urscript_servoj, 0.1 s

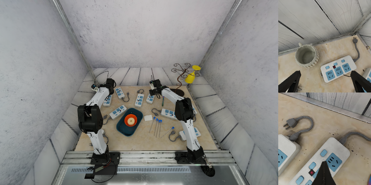R joints 22 140 120 -33 0 0, 579 -79 75, 57 22 -79, 36 -93 0, 0. L joints -2 112 97 -53 -46 -66, 449 415 183, 29 71 -64, 94 -32 7, 95. Camera -55 60 801, 66 0 -75, -1 -100 0
servoj([0.3830, 2.4443, 2.0998, -0.5746, 0.0075, -0.0023]) # right
rq_move(255) # right
servoj([-0.0284, 1.9622, 1.6956, -0.9184, -0.7963, -1.1490]) # left
rq_move(1) # left

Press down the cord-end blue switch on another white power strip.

servoj([0.3829, 2.4418, 2.1026, -0.5739, 0.0091, -0.0007]) # right
servoj([-0.0282, 1.9651, 1.6924, -0.9161, -0.7958, -1.1480]) # left
